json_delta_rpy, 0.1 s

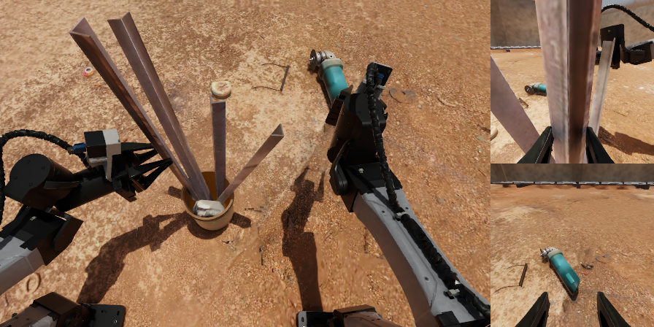R 459 -320 309, 91 -38 -19, -39 -92 0, 48. L 294 78 319, 44 -90 4, -90 -44 1, 33. Camera 66 -82 759, 44 1 -90, 3 -100 0

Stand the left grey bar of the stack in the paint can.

{"right": {"grip": 0.52}, "left": {"position": {"x": 2.1, "y": 0.6, "z": -11.8}, "rotation": {"roll": 0.3, "pitch": 1.3, "yaw": 0.0}, "grip": 0.13}}
